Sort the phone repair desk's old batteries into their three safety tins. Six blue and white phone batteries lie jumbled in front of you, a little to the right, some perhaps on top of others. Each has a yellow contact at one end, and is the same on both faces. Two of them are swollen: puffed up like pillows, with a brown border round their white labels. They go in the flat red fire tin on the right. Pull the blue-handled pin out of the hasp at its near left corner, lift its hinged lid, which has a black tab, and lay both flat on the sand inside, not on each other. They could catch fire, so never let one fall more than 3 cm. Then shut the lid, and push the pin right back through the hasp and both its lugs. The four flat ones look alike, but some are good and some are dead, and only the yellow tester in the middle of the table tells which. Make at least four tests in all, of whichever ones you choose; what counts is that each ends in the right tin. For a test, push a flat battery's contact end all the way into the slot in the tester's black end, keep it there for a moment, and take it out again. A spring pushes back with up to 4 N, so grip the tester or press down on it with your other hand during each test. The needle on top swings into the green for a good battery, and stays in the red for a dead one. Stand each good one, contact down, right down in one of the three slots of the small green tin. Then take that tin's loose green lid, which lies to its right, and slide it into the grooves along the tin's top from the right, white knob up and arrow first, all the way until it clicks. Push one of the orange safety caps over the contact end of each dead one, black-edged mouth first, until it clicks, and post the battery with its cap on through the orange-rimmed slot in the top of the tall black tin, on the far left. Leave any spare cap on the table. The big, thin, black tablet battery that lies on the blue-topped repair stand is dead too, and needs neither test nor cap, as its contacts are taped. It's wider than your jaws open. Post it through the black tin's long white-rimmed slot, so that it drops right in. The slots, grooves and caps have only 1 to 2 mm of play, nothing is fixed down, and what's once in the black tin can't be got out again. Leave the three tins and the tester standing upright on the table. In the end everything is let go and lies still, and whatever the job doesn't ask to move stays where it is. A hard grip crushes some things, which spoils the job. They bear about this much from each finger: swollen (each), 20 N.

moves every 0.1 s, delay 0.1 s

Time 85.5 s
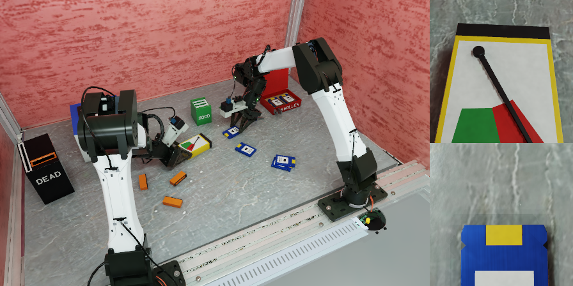C542 R515671455463587467437503577042 L472670425565557550561499421060

R501501495
R501501495
R501501495
R501501495
R501501495
R501501495
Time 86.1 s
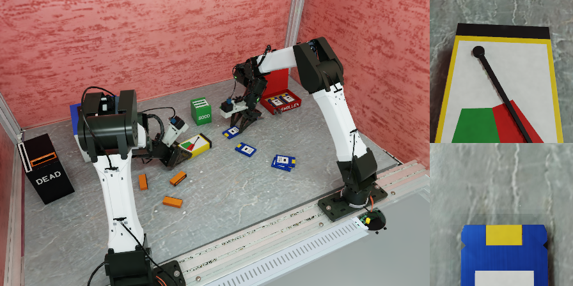C542 R515671454462587468436501577042 L472670425565557550561499421060

R501501496
R501501498
R502501499
R502501499
R502500499
R502501499
R502500499
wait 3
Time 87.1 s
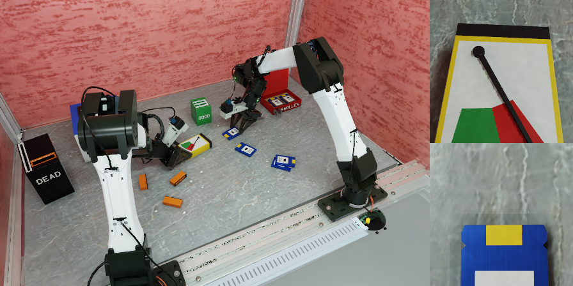C542 R515671453463587467436502577042 L472670425565557550561499421060

hold
hold
R501500501500500500526
R501500501500500500526
R499499501500500501518
R496499502
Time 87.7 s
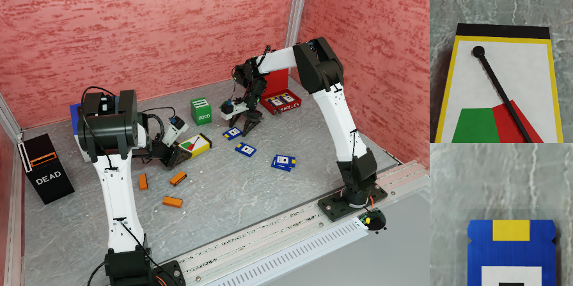C542 R516672453466588467436504577067 L472670425565557550561499421060

R495493504501500503500
R494487506502500504500
R492476508503500504500
R491466510504500505500
R491458510504501505500
R494454506503502504500
R499461501495515498500
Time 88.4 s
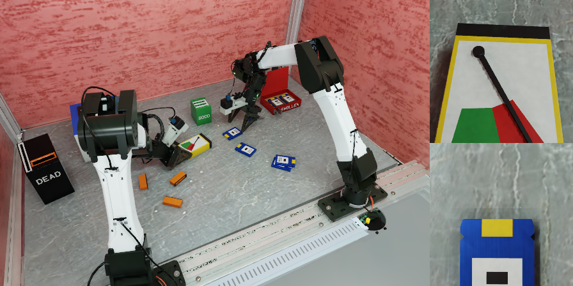C542 R515665455465588468436502577067 L472670425565557550561499421060

R503468497487529491500
R504478498482541487500
R504484500481548484500
R503487504482549484500
R501486506484549485500
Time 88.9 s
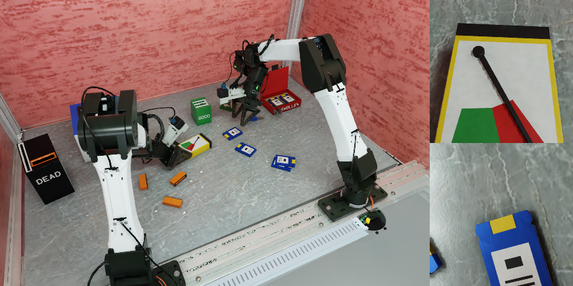C542 R516660453466588465473526593067 L472670425565557550561499421060

R500486508486548486500
R500487508487547487500
R500486509486550486500
R500486510486552485500
R501484511484559483500
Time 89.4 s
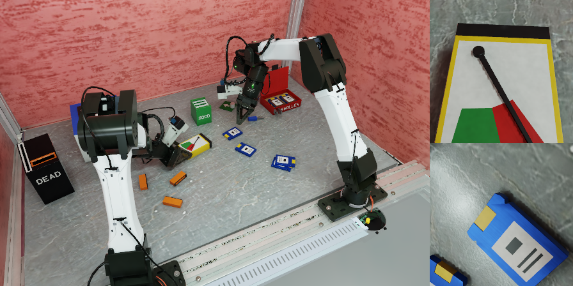C542 R517659453467588466532544584067 L472670425565557550561499421060

R501484512483565482500
R501485512483569480500
R501485512482572480500
R501484513483573480500
R502484513484574480500
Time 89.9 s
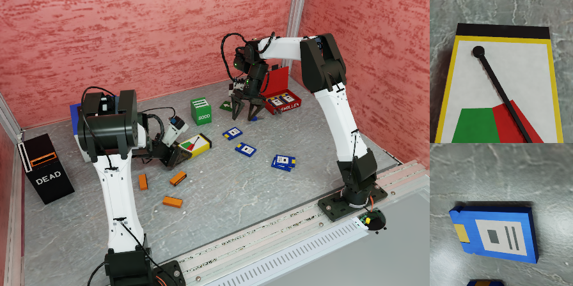C542 R518658455469590471589539524067 L472670425565557550561499421060

R502484513484573480500
R502483514485573481500
R501482514488567483500
R502484514489562485500
R502485513493548489500
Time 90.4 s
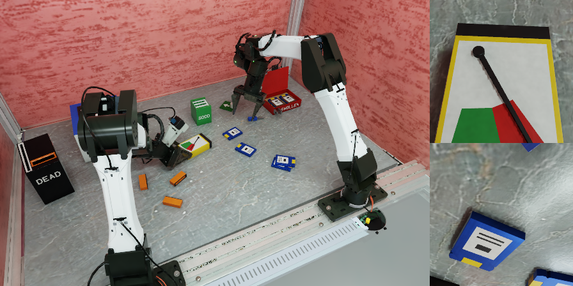C542 R519657458472593476583511446067 L472670425565557550561499421060

R501486513497536493500
R500487512500523497500
R500487511502514499500
R500487511503508501500
R500487511504506501500
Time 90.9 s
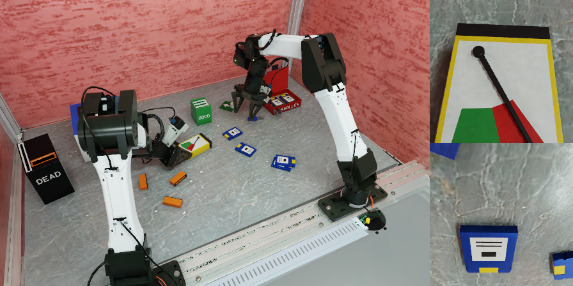C542 R520657458474594477566500425067 L472670425565557550561499421060

R499487511505504502500
R499488511505504502500
R500489510504503502500
R499491508504502502500
R499495506503501501500
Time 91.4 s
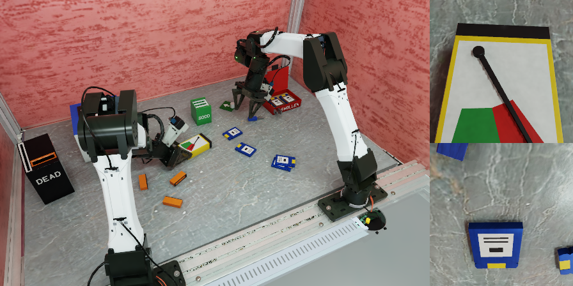C542 R520654461472594481563503422067 L472670425565557550561499421060

R499499502
R499502501
R499502500
R499502499
R499502499
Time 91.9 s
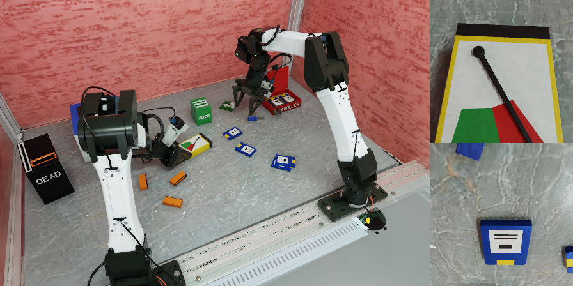C542 R520653462471594483562505422067 L472670425565557550561499421060

R499502499
R500502499
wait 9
R497508496
R493514493
R489526489
R483533486
R483531488
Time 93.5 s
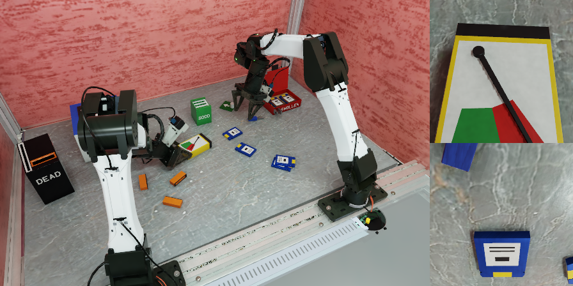C542 R519660459473594481563502422067 L472670425565557550561499421060

R485527494
R490522500502502502500
R494520502
R495520501
R496521499
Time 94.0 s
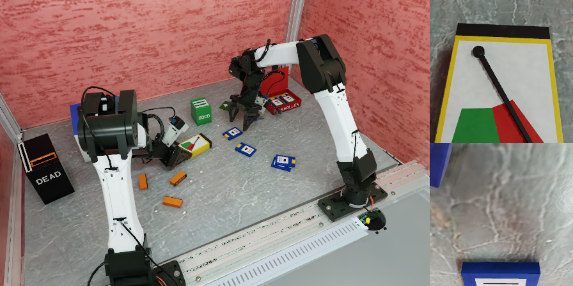C542 R515668458471594483562505422067 L472670425565557550561499421060

R497519498
R498519496
R499516496
R499515495497500499500
R500514494497500498500
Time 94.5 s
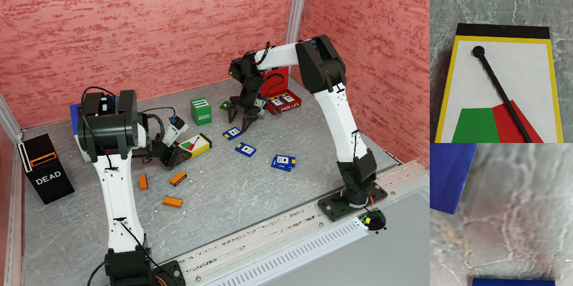C542 R515669459470594485562508422067 L472670425565557550561499421060

R500514493497500498500
R501514493496500498500
R501514493496500498500
R500512494497500498500
R500508495
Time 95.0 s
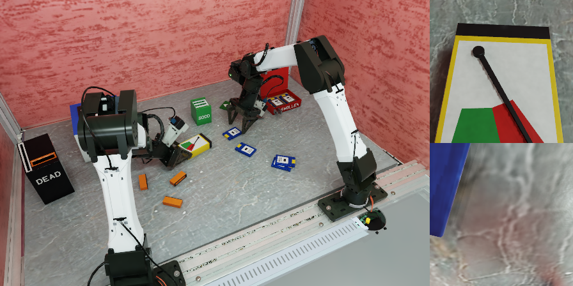C542 R515672457471594483562505421067 L472670425565557550561499421060

R499502498
hold
hold
R500499500500500500494
R500499500500500500494
R500499500500499500487
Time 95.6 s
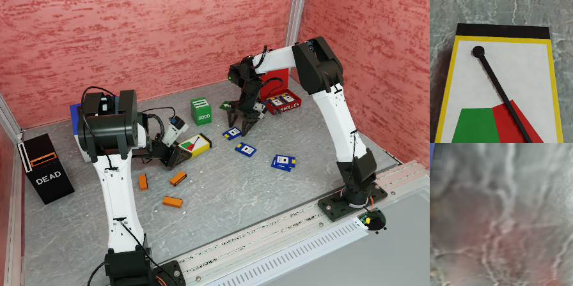C542 R515673457472594482562504421062 L472670425565557550561499421060

R500499501500500500487
R500499501500500500487
R500499501500500500487
R500499501500500500487
R500499501500500500487
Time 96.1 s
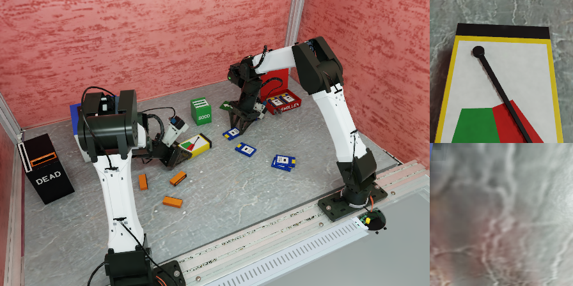C542 R515673457472594482562504421042 L472670425565557550561499421060

R500499501500500500487
R500499501500500500494
R500499501500500500494
R500499500500500500494
R500499501500500500504
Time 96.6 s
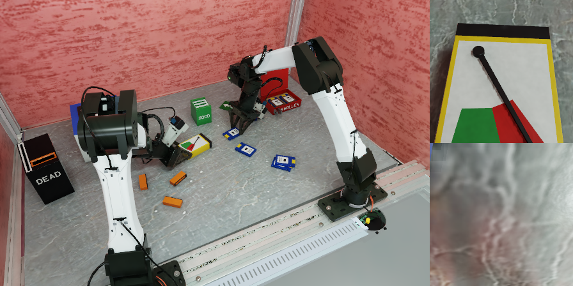C542 R515673457472594482562504421041 L472670425565557550561499421060

hold
hold
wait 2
R499494502501500501500
R497488504502500502500
R496479506503500503500
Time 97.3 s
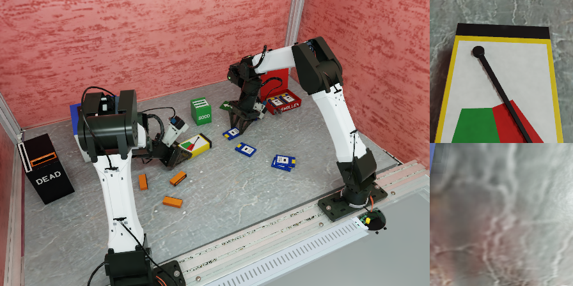C542 R514672457472594482562504421041 L472670425565557550561499421060

R496471507504500503500
R493467500507494502500
R490465493510489501500
R488468496519479499500
R486469504527472499500
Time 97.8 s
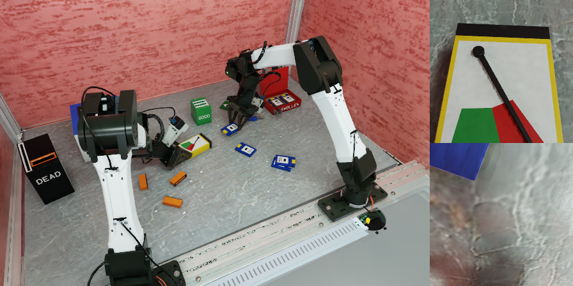C542 R512667456474595485568507427041 L472670425565557550561499421060

R487472515530472500500
R489475523531475501500
R490476537537473499500
R488475548543469498500
R476460544552461495500
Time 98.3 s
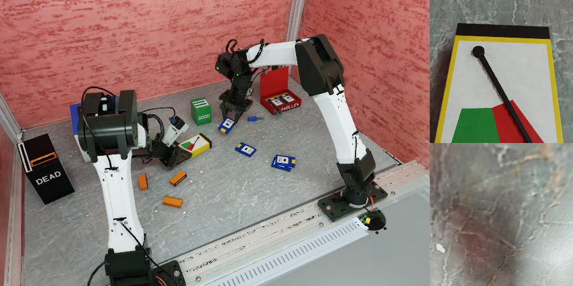C542 R508663462478597509588524459041 L472670425565557550561499421060

R465445536558456492500
R456432517558456491500
R451424504556459492500
R452427492549466494500
R455432484543471496500
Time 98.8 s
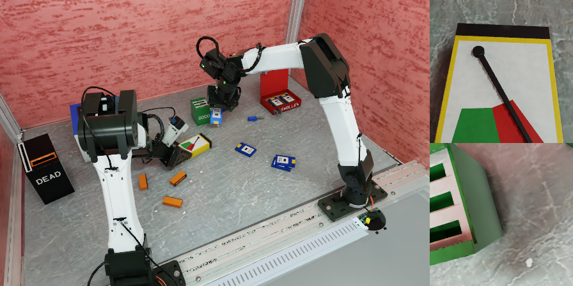C542 R492649462472583548595518525041 L472670425565557550561499421060

R475442500535482497500
R496450517529492499500
R508457527522499502500
R513462528517502503500
R507466520513502505500
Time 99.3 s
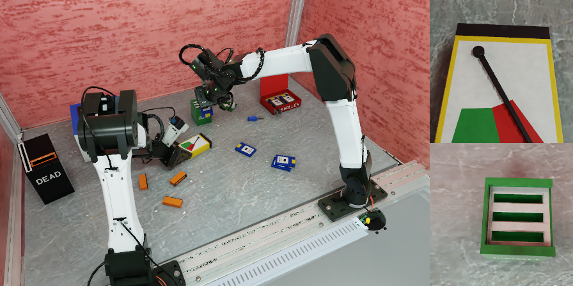C542 R487641461468571562590501545041 L472670425565557550561499421060

R502468512511501506500
R500471508509501507500
R500472507508501507500
R500471506508501507500
R500471506508501507500
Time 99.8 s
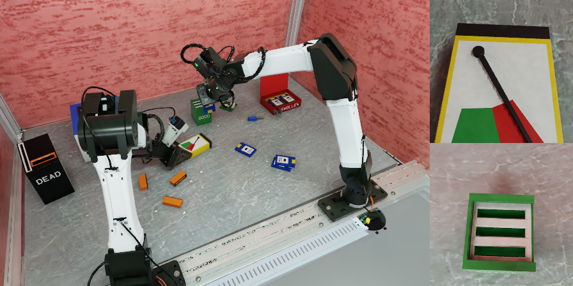C542 R488639463468569565589499545041 L472670425565557550561499421060

R499473506507501507500
R498481506505501506500
R498492504502501503500
R499503502
R500506501
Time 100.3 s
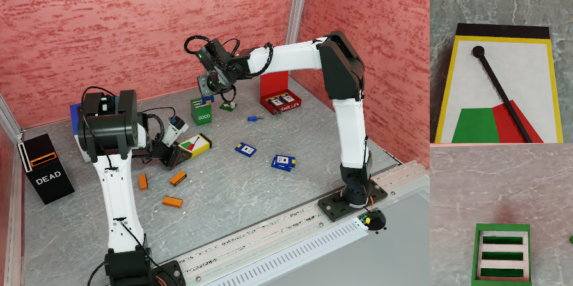C542 R487631464464563569590502544041 L472670425565557550561499421060

R500506500
R500506500
R500506500
R500506500
R500506500
R500506499
R499506499
R499505499
R499505499
R499502499
hold
R499497500
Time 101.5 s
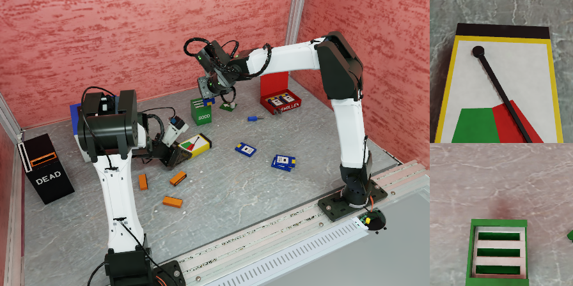C542 R488633464466564569590501544041 L472670425565557550561499421060

R498497500
R498497500
R497502504498500499500
R495506509496500497500
R483503526498501500500
R475500539500502503500
R480506535500501503500
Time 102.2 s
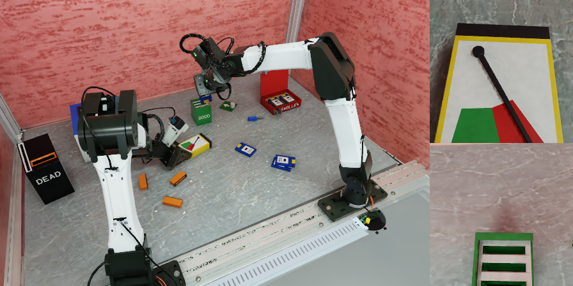C542 R482633473466564569591503542041 L472670425565557550561499421060

R489513523
R497519511
R497518509
R496514508501499500500
R498513507
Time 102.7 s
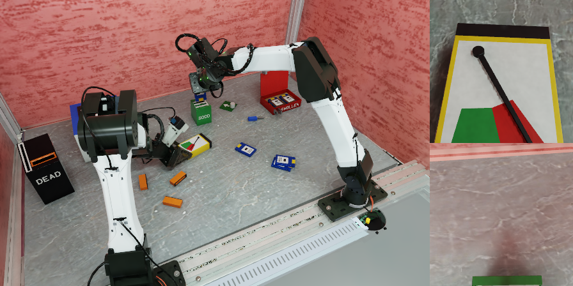C542 R480638478467565568591504541041 L472670425565557550561499421060

R499510505
R499507503
R500505503
R500506502
R501506502
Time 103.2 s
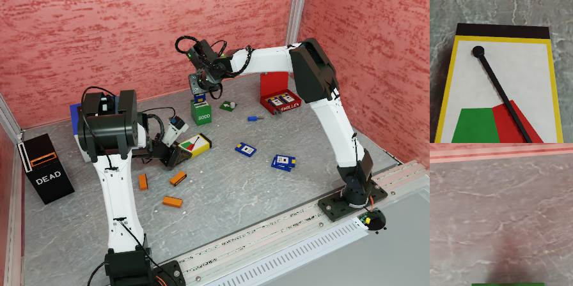C542 R480639479466564569591504541041 L472670425565557550561499421060

R501506502
R501507501
R501506501
R500504500
hold
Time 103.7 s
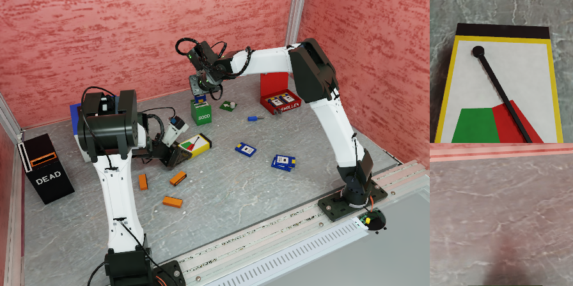C542 R480641479467564569591503541041 L472670425565557550561499421060

hold
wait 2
R500502499
R500503500
R500507500499500499500
R500509500
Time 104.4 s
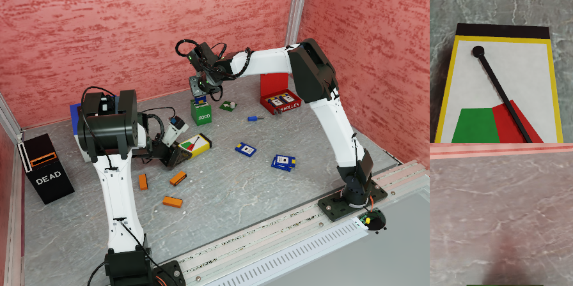C542 R480642479467565569591503542041 L472670425565557550561499421060

R499511500
R499511500499500499500
R498508500502500500500
R497505499504500501500
R498506498506500502500
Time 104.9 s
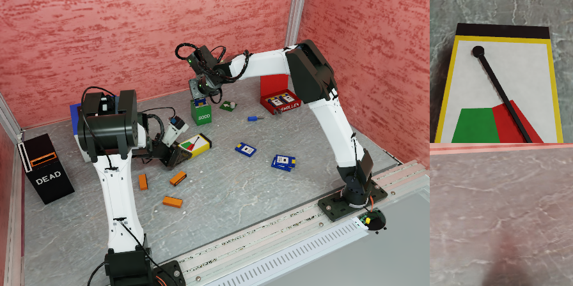C542 R480644480466563570591503542041 L472670425565557550561499421060

R500504497507500502500
R502503495509500503500
R504504493509500503500
R504505492510501503500
R504505491510501502500
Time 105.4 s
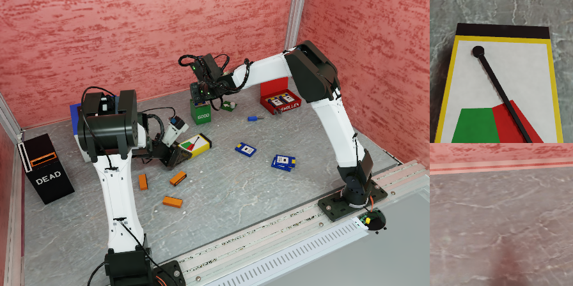C542 R480645480463552577591503542042 L472670425565557550561499421060

R504505491510501502500
R504505491509500502500
R503504492507500501500
R503503493505500500500
R502502494
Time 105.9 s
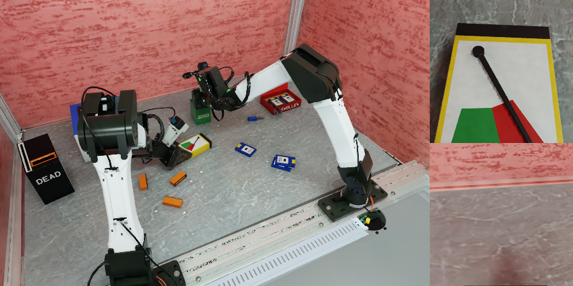C542 R481646478461540583591503542042 L472670425565557550561499421060

R502500494
R501499495
R501499495
R501499495
R501499495
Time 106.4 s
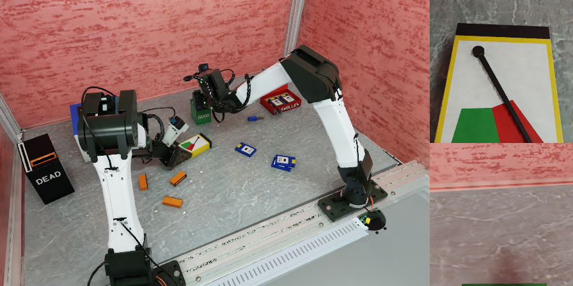C542 R481646478461539584591502542042 L472670425565557550561499421060

R501499496
R500499497
R500498498
R500498498
R500498498
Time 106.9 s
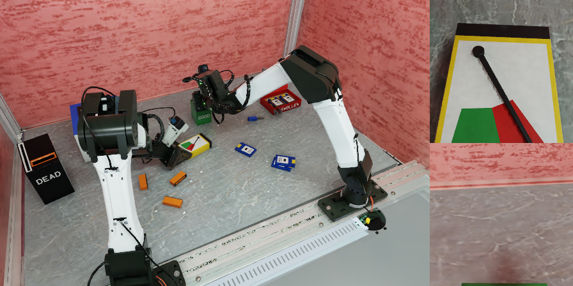C542 R481646477462539584591501541042 L472670425565557550561499421060

R500498498
R500498499
hold
hold
hold
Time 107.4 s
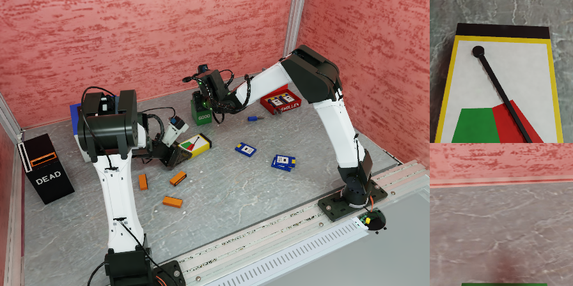C542 R481646477462540584591500541042 L472670425565557550561499421060

hold
hold
R501507497500499500500
R503515494500499499500
R503517495501499500500
R501519496503499500500
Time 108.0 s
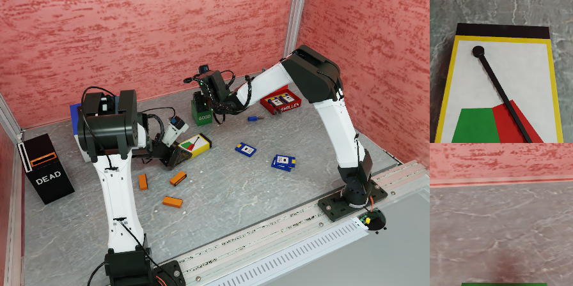C542 R482647476461538584591501541042 L472670425565557550561499421060

R499514498504500501500
R497509500505500502500
R496507502504501502500
R496506503504501502500
R497506504503501502500
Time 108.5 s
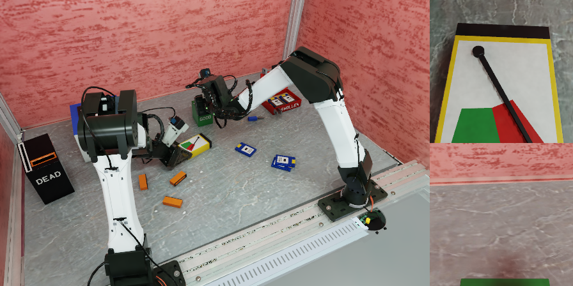C542 R482648475460536584591501542042 L472670425565557550561499421060

R497506504503501502500
R497506504503501502500
R497506504503501502500
R497506504502501501500
R498503503
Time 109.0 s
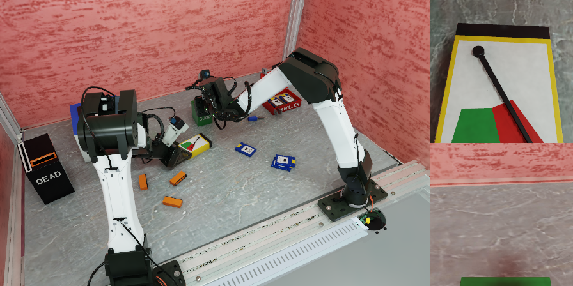C542 R482650475460535585591500542042 L472670425565557550561499421060

R499499503
R499496503
R499495502
R499496502
R499496502
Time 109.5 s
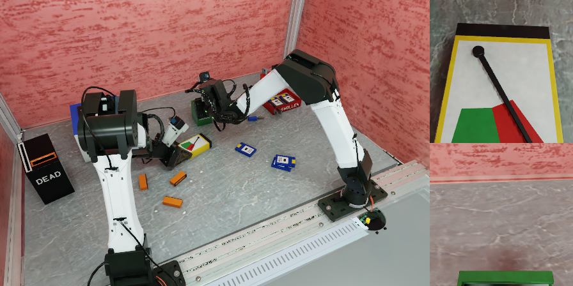C542 R481650475460534585591500542042 L472670425565557550561499421060

R499496502
R499496502
R499496502
R499496502
R500497501
R500498501
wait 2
R500499500500500501527
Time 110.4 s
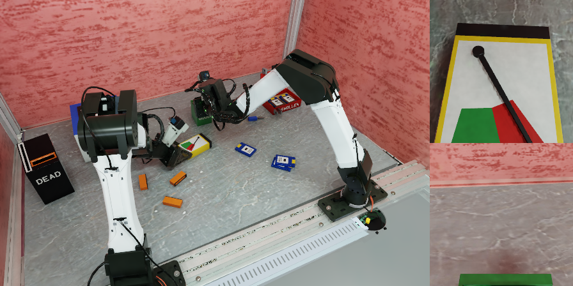C542 R481650476460533586591501542042 L472670425565557550561499421060

R500499500500500501527
R500500500500500500517
R501503500
R502504499
R501504499
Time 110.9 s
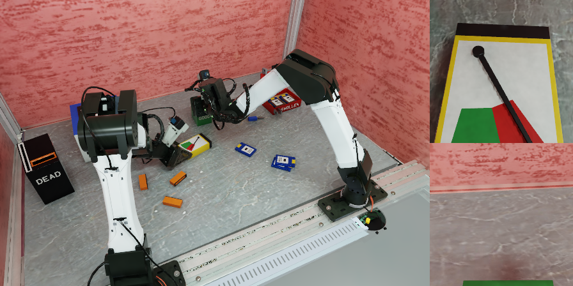C542 R481649476460532586591502542068 L472670425565557550561499421060

R501499498
R501494498500500500500
R502484494
R503473489501499501500
R514463485500499499500
R523453480500498497500
R545472476493492481500
R561497473486486464500
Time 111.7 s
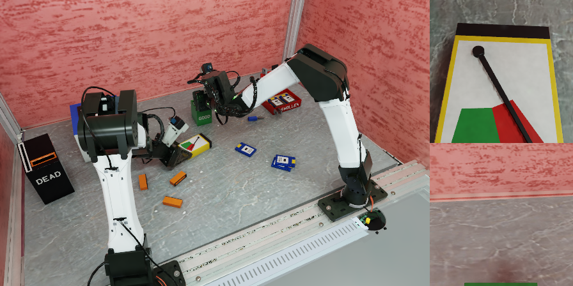C542 R486637472459533585590500543068 L472670425565557550561499421060

R574530458477476450500
R584554446470469442500
R587562428464464444500
R586558416461462449500
R586545407459463457500
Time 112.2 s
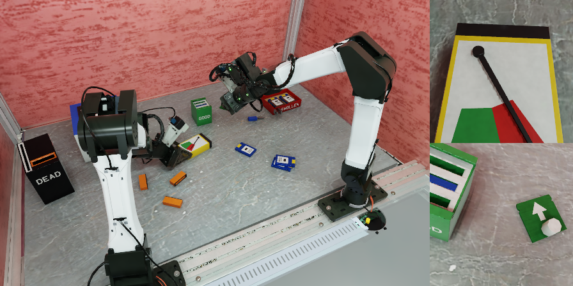C542 R513646457468574559563470571068 L472670425565557550561499421060

R586534402459465464500
R581522405461470472500
R577514409463474478500
R567507420468480484500
R559504427472484488500
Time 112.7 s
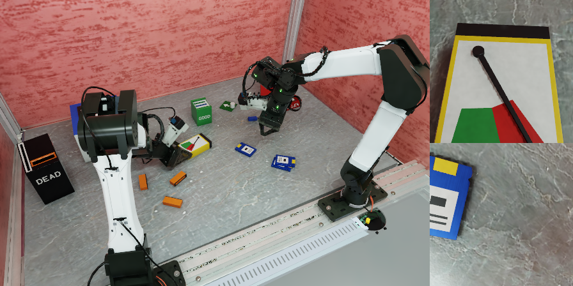C542 R541651430484597519529486595068 L472670425565557550561499421060

R545503441478488492500
R534503453482491494500
R523504466487494496500
R516505474489496497500
R513505478491498497500
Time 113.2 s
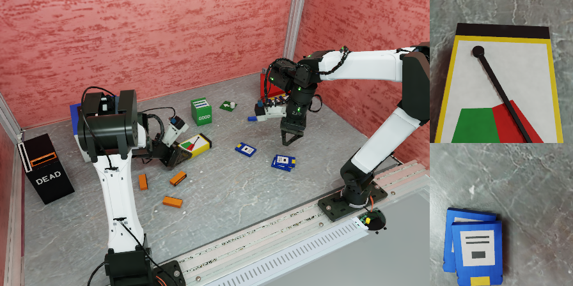C542 R550650419488599505520498598068 L472670425565557550561499421060

R511504481492498498500
R510504482493499498500
R510504482493499498500
R509503485494499498500
R506502490496499499500
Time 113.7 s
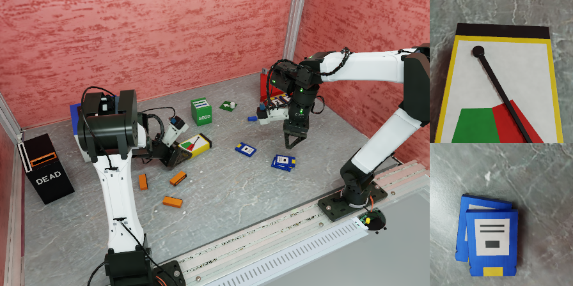C542 R552651416490599500519502598068 L472670425565557550561499421060

R503501495
R501501498
hold
hold
hold
